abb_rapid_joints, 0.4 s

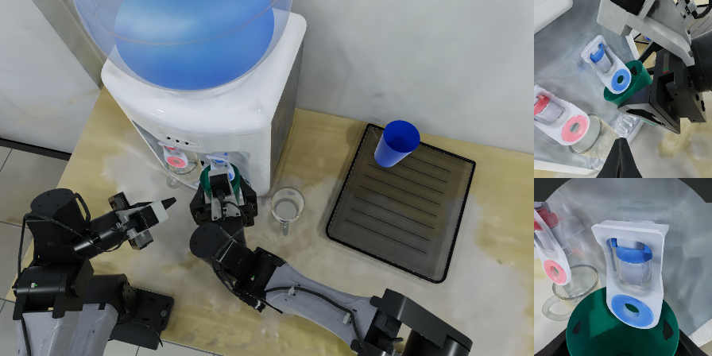R joints 73 116 70 23 45 19, 265 156 137, 87 40 -30, 41 -91 -4, 76. L joints 15 22 23 -35 50 55, 198 235 174, 71 -60 -37, -70 -58 -42, 0. Camera 58 14 806, 34 8 -94, 22 -97 0
T_ROB_R: MoveAbsJ [73.1,115.8,69.7,22.6,45.5,19.3], vmax, fine, tool0;
T_ROB_R: g_MoveTo 75.9;
T_ROB_L: MoveAbsJ [14.7,21.8,22.6,-34.8,50.1,54.6], vmax, fine, tool0;
T_ROB_L: g_MoveTo 0.0;

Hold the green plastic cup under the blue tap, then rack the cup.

T_ROB_R: MoveAbsJ [71.6,121.9,66.9,44.8,46.1,8.5], vmax, fine, tool0;
T_ROB_R: g_MoveTo 54.1;
